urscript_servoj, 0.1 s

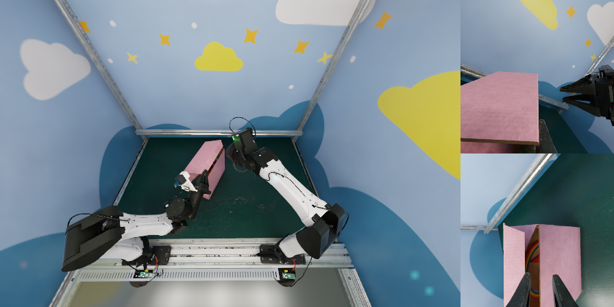R joints 34 90 89 -40 2 66, 380 -67 274, 65 37 -66, -30 -68 -67, 21. L joints -60 86 27 76 -43 -23, 285 48 253, 94 -26 21, -33 -77 55, 3. Camera -52 -56 800, 63 -2 -78, -1 -100 2
servoj([0.5900, 1.5722, 1.5490, -0.6994, 0.0378, 1.1518]) # right
rq_move(198) # right
servoj([-1.0478, 1.4994, 0.4638, 1.3185, -0.7499, -0.3981]) # left
rq_move(248) # left

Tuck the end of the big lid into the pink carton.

rq_move(195) # right
servoj([-1.0182, 1.5191, 0.4152, 1.3720, -0.6769, -0.1995]) # left
rq_move(255) # left
